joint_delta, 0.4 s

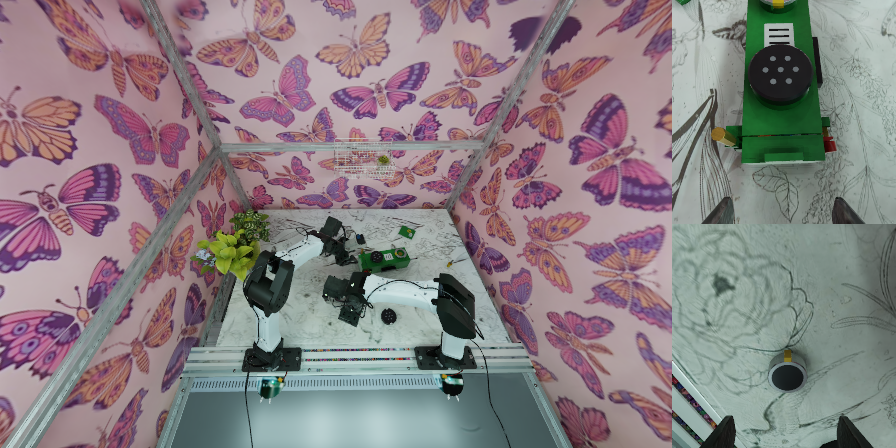R joints 67 108 80 -61 1 1, 136 21 75, 2 1 -100, 92 -40 1, 60. L joints -29 109 78 -28 34 44, 356 0 119, 10 -69 -71, -99 -14 0, 56. Camera -114 77 889, 65 0 -76, -1 -100 0

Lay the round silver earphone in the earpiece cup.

R499500494498498498499 L500500500501500500501
